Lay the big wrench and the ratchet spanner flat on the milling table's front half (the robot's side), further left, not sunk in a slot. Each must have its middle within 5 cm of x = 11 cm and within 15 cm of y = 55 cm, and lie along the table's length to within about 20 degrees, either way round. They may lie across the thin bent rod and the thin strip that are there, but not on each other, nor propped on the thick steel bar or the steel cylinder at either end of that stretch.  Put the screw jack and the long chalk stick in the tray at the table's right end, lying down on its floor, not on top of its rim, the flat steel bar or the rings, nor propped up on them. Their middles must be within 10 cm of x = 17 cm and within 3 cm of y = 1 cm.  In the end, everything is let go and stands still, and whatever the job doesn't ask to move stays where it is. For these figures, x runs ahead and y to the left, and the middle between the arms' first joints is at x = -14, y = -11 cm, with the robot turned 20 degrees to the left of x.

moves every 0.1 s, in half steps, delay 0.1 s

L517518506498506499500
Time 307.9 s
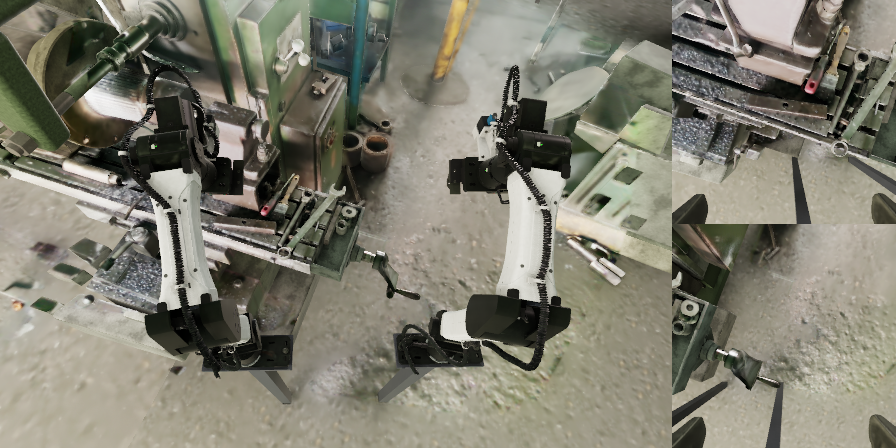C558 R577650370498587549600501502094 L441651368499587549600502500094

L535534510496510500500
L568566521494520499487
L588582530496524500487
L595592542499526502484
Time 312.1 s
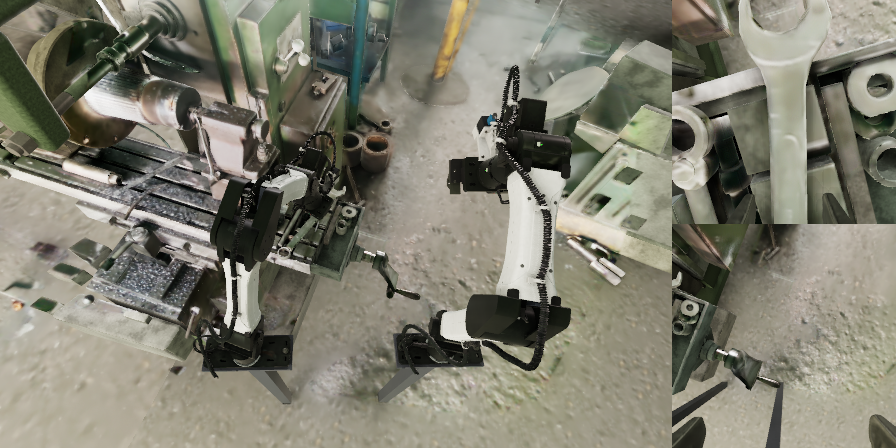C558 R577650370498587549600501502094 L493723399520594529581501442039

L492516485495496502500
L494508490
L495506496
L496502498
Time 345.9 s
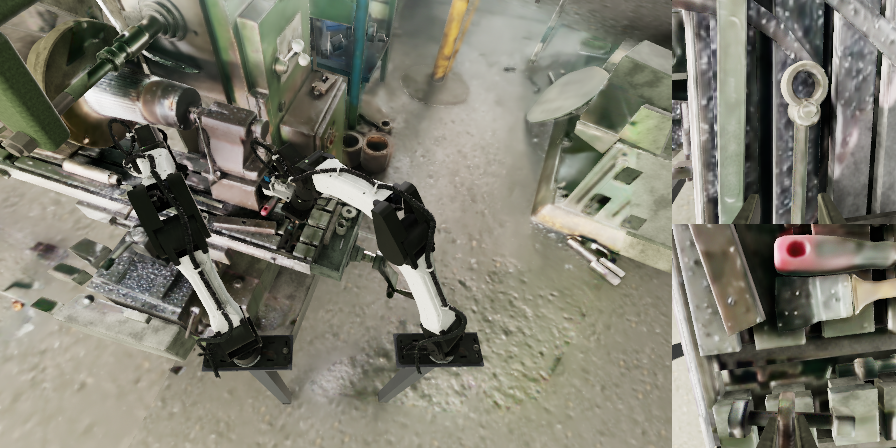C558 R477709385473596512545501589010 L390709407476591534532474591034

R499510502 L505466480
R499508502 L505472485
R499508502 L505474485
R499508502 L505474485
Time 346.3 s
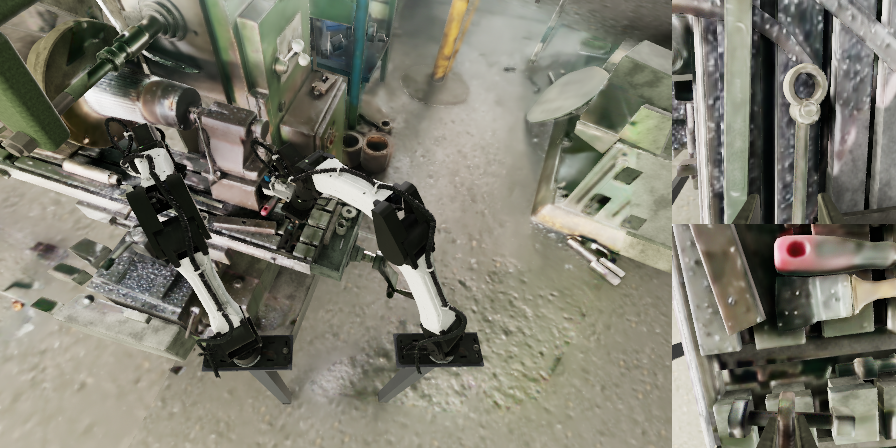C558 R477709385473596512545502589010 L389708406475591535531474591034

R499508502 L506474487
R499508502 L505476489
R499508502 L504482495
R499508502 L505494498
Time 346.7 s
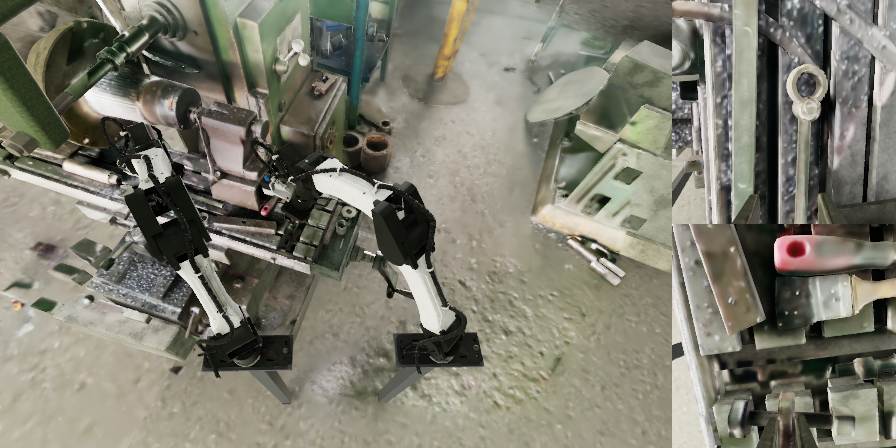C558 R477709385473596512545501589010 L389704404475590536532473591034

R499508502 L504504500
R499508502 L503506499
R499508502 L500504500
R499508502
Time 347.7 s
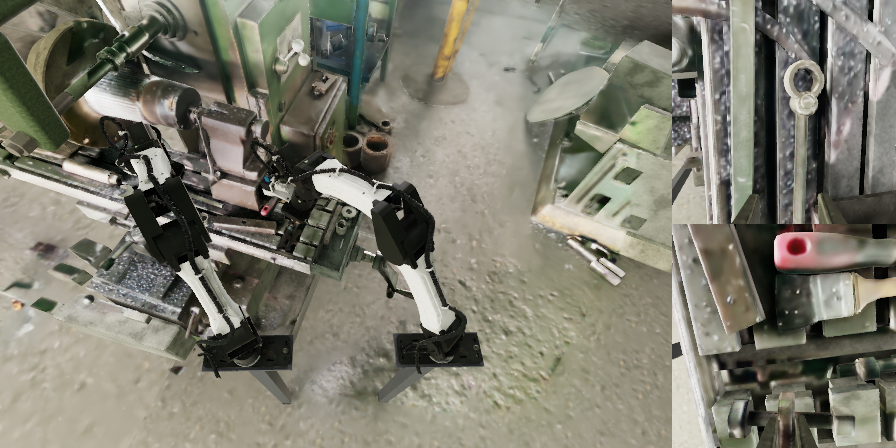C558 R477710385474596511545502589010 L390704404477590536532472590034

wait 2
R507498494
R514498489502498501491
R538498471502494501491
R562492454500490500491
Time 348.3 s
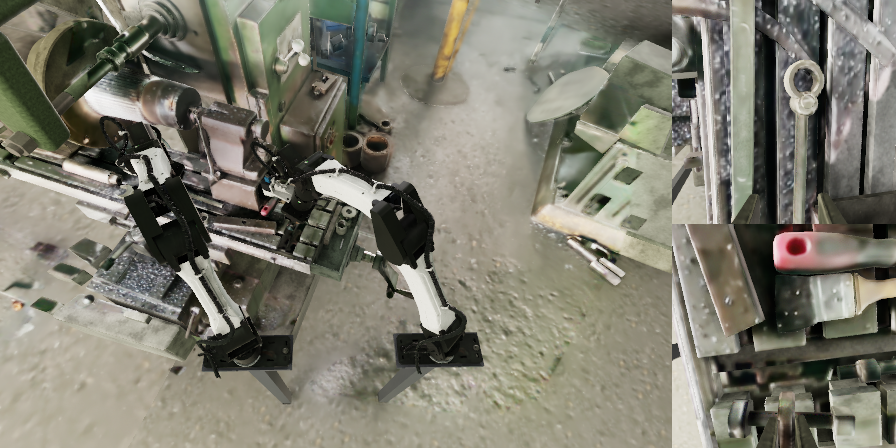C558 R477711384474596511545502589010 L390704404477590536532472590034

R576472443503488504491
R573450453507486508491
R552448469510488511491
R550460464508486511491
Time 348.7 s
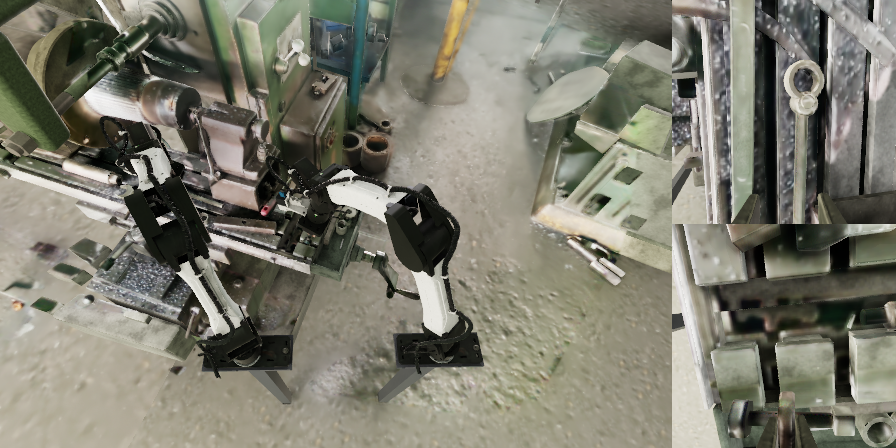C558 R489713376478597508542502591010 L390704404477590536532472590034

R557476454505486509491
R553484452501486507491
R544504459500488509491
R531528466502488510491
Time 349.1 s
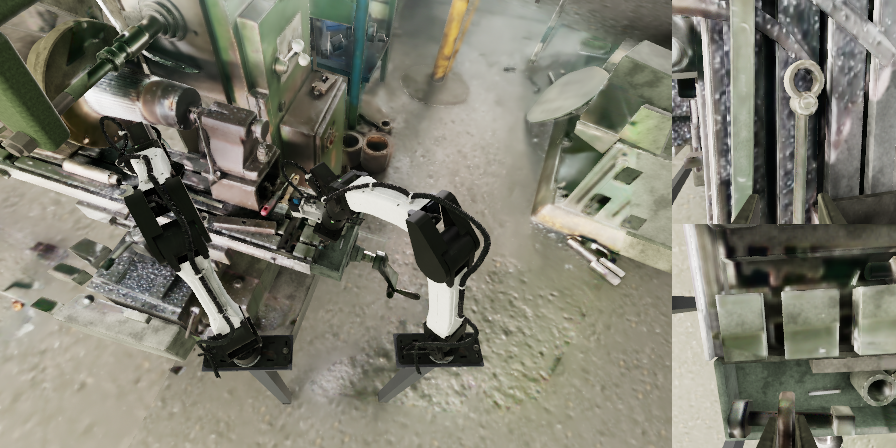C558 R498711371477597509538500593010 L390704404477590536532472590034

R523530469500490509491
R511544476500492509491
R497546492503494512491
R492546494502494514491
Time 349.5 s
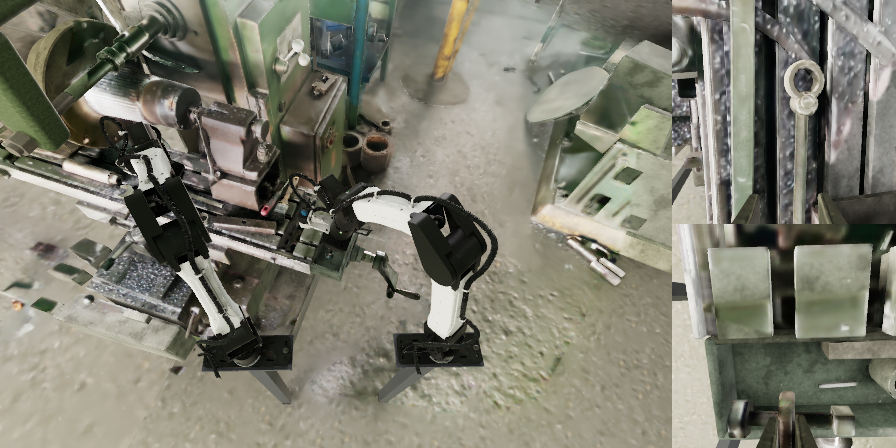C558 R503719368478597509535500594010 L390704404477590536532472590034

R495552491499494511491
R495558491498496508491
R499552488497496507491
R500540487495496506491
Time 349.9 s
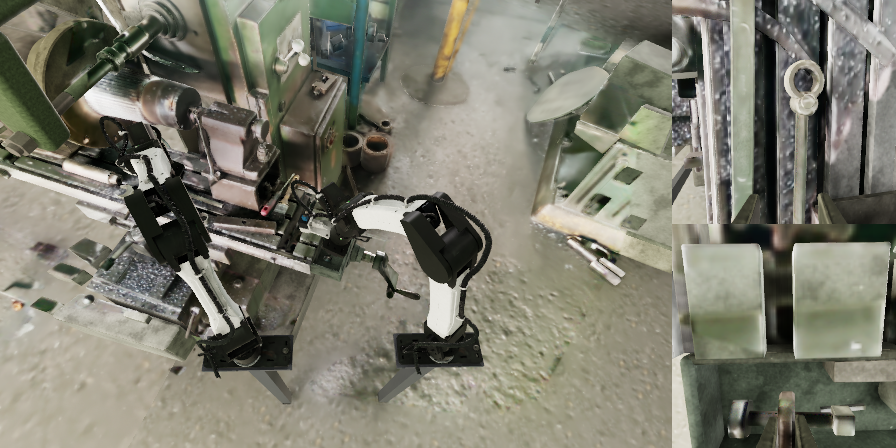C558 R502726369475596511535498594010 L390704404477590536532472590034

R501522485495496506491
R501512485495496506491
R504512482494496504491
R506512478492496503491
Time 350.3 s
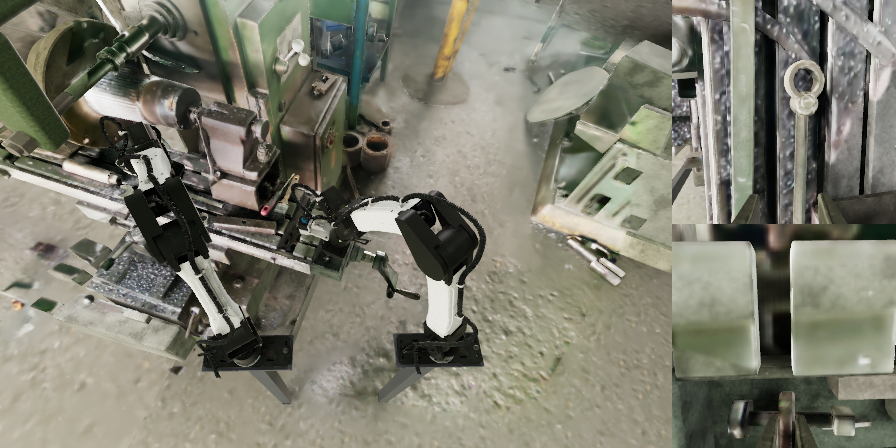C558 R501728369474596512535497594010 L390704404477590536532472590034

R508514477492496503491
R507510481492496503491
R503504488
R499500493
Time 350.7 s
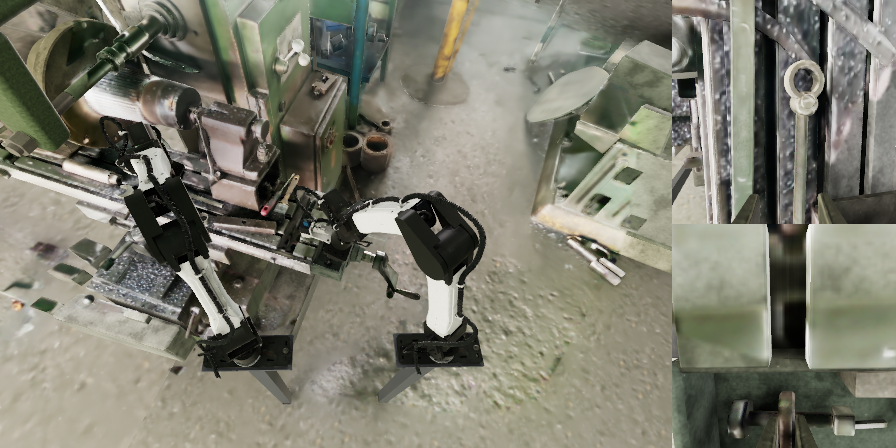C558 R502730367473596509534500594010 L390704404477590536532472590034

R500498496499500502515
R500498496500500500515
R502498496500500500513
hold
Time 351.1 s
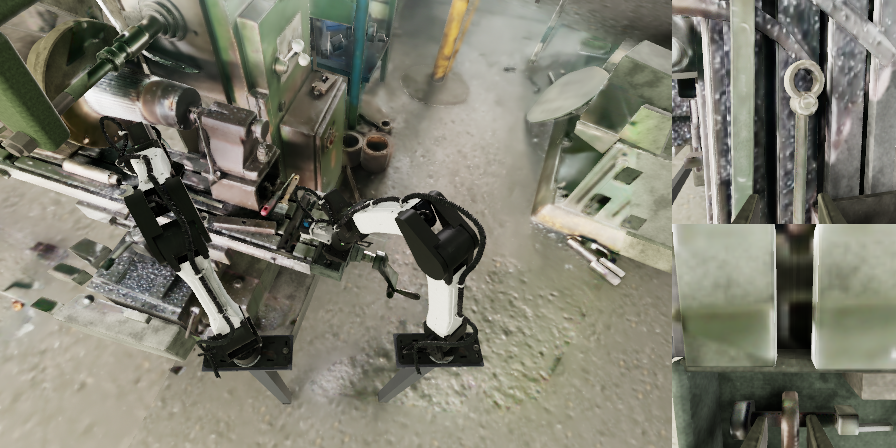C558 R502730367472596508533501594023 L390704404477590536532472590034

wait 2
R501496498
R501494498
R503482499
R502470501
R502452501
R500438500
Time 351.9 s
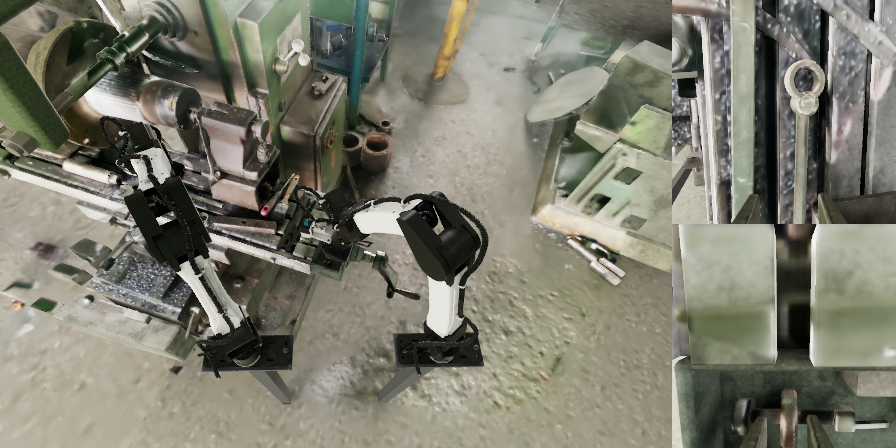C558 R502729367471595509533501594023 L390704404477590536532472590034

R509420500
R518404500
R537402493
R554408488
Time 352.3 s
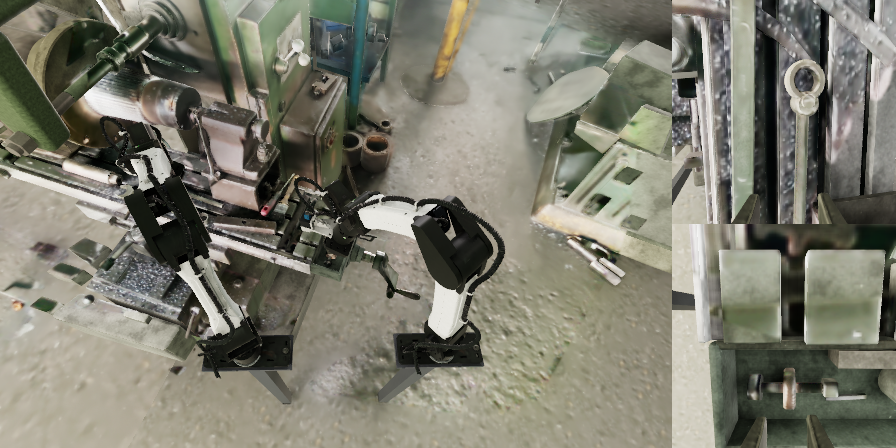C558 R503719367470595510533500594023 L390704404477590536532472590034

R544440487495500496500
R526466488494498495500
R509484491494498495500
R502488496
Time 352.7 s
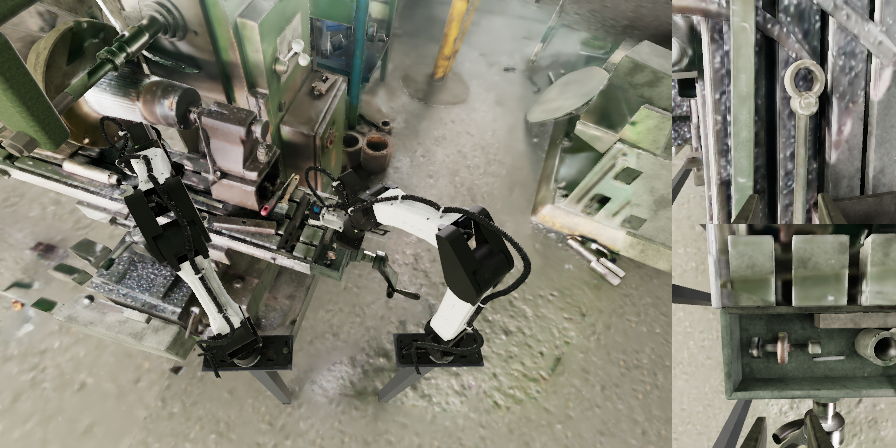C558 R509711365471595511534500594023 L390704404477590536532472590034

R499486502
R496486503
R496490503
hold
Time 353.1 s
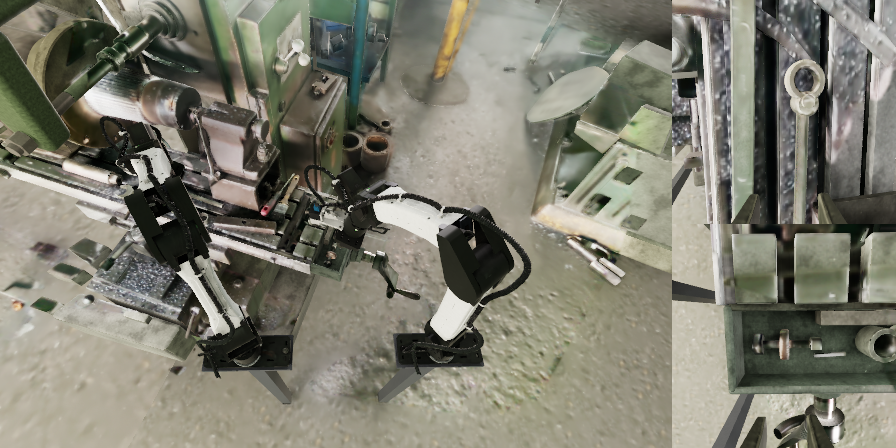C558 R509709365472595510534500594023 L390704404477590536532472590034

hold
hold
hold
hold
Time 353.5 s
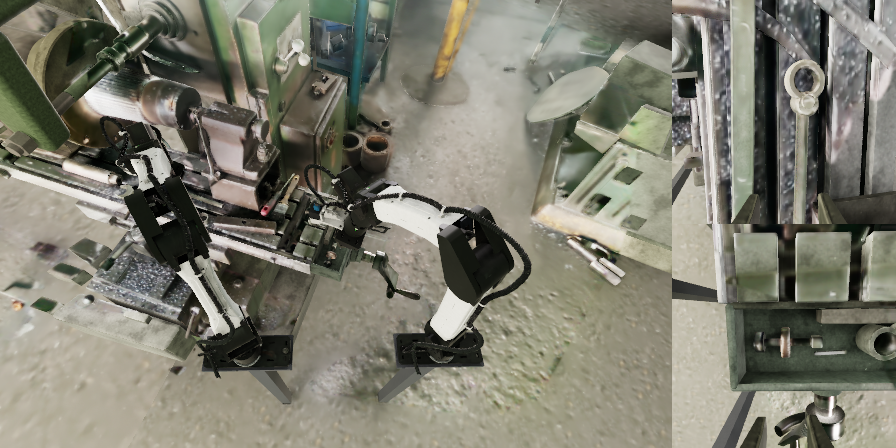C558 R509709365472596509534501594023 L390704404477590536532472590034

hold
hold
hold
hold
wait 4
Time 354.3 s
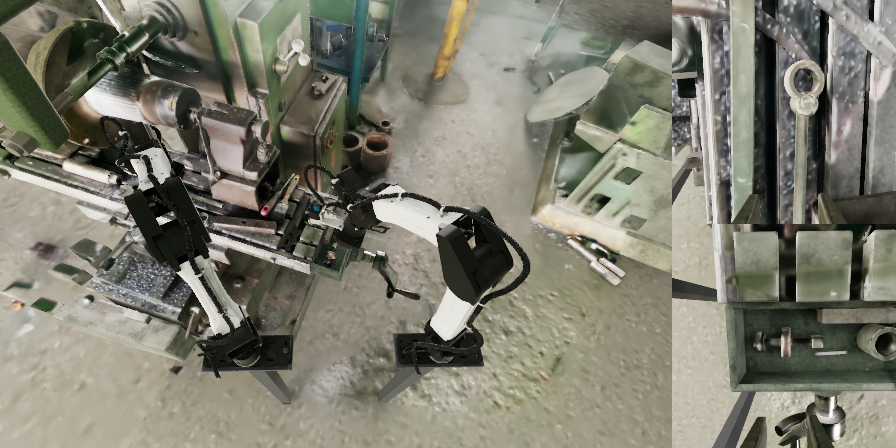C558 R509709365473596509534501594023 L390704404477590536532472590034

hold
hold
hold
hold
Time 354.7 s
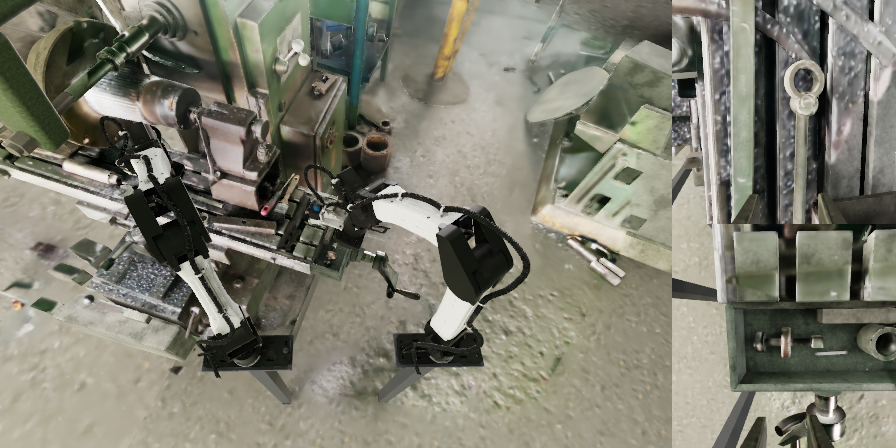C558 R509709365473596509534501594023 L390704404477590536532472590034

hold
hold
hold
hold
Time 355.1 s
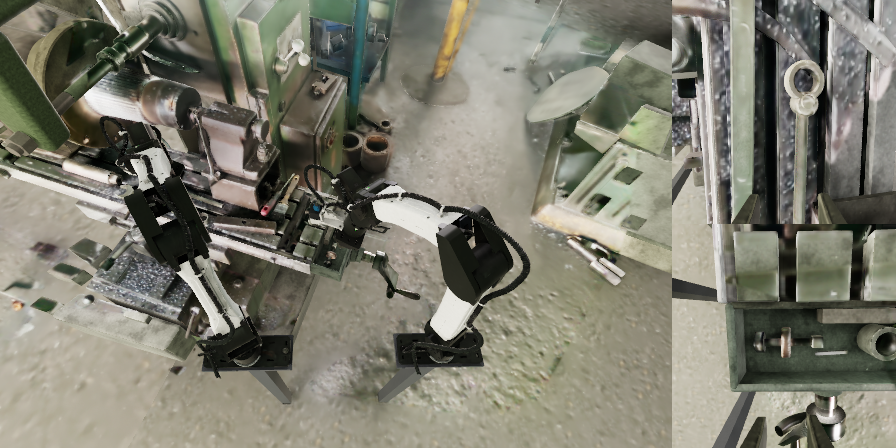C558 R509709365473596509534501594023 L390704404477590536532472590034

hold
hold
hold
hold
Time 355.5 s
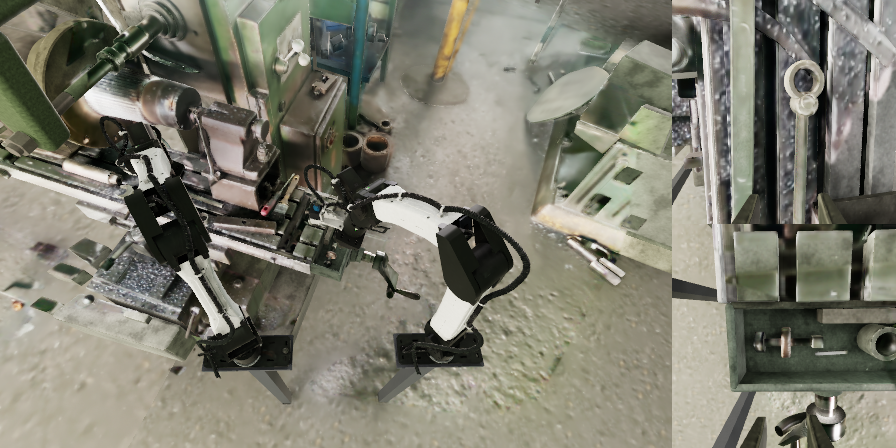C558 R509709365473596509534501594023 L390704404477590536532472590034

done
